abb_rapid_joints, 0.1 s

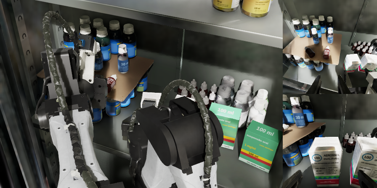R joints 48 123 40 79 33 3, 379 164 74, 96 27 -5, 27 -96 -1, 93. L joints 40 50 41 -15 26 11, 283 266 234, 91 19 -37, 21 -98 1, 30. Camera -271 -94 709, 72 32 -62, 40 -92 0
T_ROB_R: MoveAbsJ [48.1,122.8,40.0,79.1,32.5,2.6], vmax, fine, tool0;
T_ROB_R: g_MoveTo 92.9;
T_ROB_L: MoveAbsJ [39.5,50.2,41.4,-15.4,25.6,10.8], vmax, fine, tool0;
T_ROB_L: g_MoveTo 30.0;

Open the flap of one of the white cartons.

T_ROB_R: MoveAbsJ [48.4,123.4,40.8,79.5,31.5,1.8], vmax, fine, tool0;
T_ROB_R: g_MoveTo 93.2;
T_ROB_L: g_MoveTo 29.5;
